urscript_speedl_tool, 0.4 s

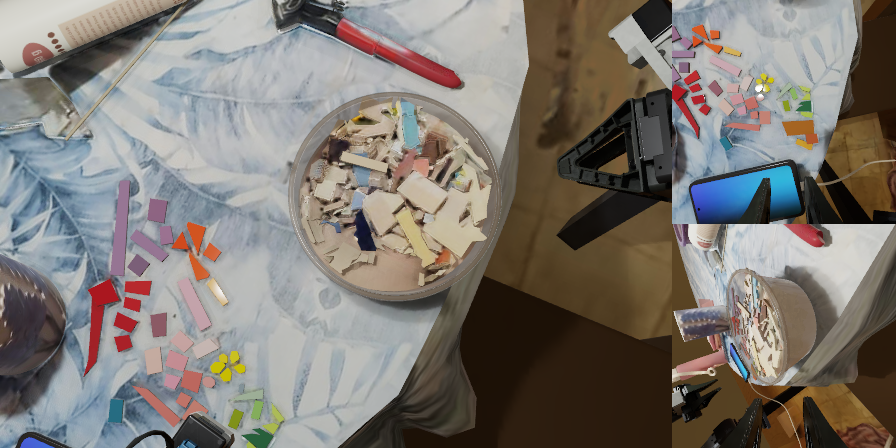R 189 679 167, -76 65 -4, 65 76 5, 31. L -124 688 -79, 23 90 36, 82 2 -57, 25. Camera 807, 0 98 18, 100 0 0

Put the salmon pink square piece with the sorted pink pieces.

speedl(in_tool([0.000, 0.000, 0.000, 0.00, 0.00, 0.00]), a=5) # right
rq_move(172) # right
speedl(in_tool([0.001, -0.001, -0.002, 0.02, 0.01, -0.01]), a=5) # left
rq_move(188) # left
